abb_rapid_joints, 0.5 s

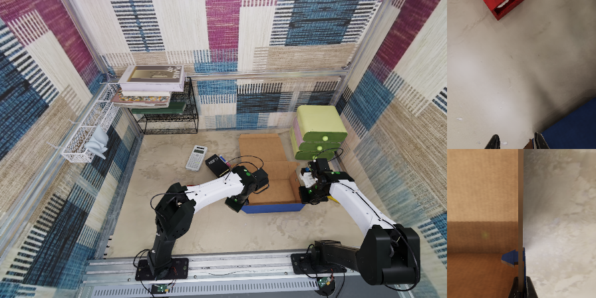R joints 0 71 48 -56 -4 -1, 230 -299 89, 17 6 -98, 3 -100 -6, 5. L joints -58 115 95 -73 -12 -113, 224 9 93, 13 15 -98, 81 -59 2, 28. Camera -109 46 883, 63 0 -78, -3 -100 -3
T_ROB_R: MoveAbsJ [-0.1,71.3,48.1,-56.0,-3.5,-1.2], vmax, fine, tool0;
T_ROB_R: g_MoveTo 4.9;
T_ROB_L: MoveAbsJ [-58.2,115.1,95.2,-72.8,-12.3,-113.0], vmax, fine, tool0;
T_ROB_L: g_MoveTo 28.2;

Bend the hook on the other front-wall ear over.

T_ROB_R: MoveAbsJ [2.4,72.7,49.7,-56.9,0.2,1.2], vmax, fine, tool0;
T_ROB_R: g_MoveTo 0.0;
T_ROB_L: MoveAbsJ [-57.1,116.9,95.6,-74.4,-8.4,-113.0], vmax, fine, tool0;
T_ROB_L: g_MoveTo 28.4;
